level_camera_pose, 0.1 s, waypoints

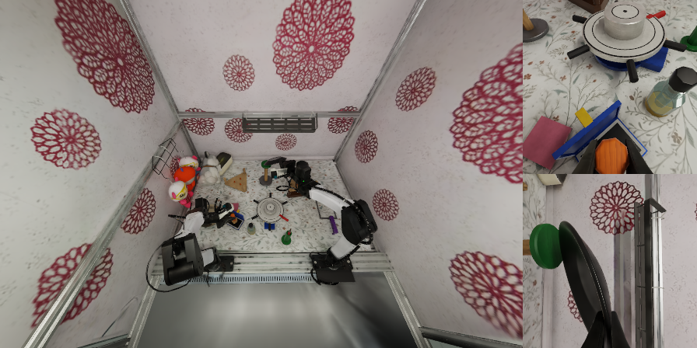R 111 610 602, -49 12 86, -1 -99 13, 5. L -171 801 349, 76 57 31, 37 0 -93, 25. Camera 897, 0 77 64, 100 1 0
R528653401451512586499401513005 L457700337576557531537500407025

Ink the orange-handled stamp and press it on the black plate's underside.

R521651404451489586507401491000 L457700337576557531537501407013
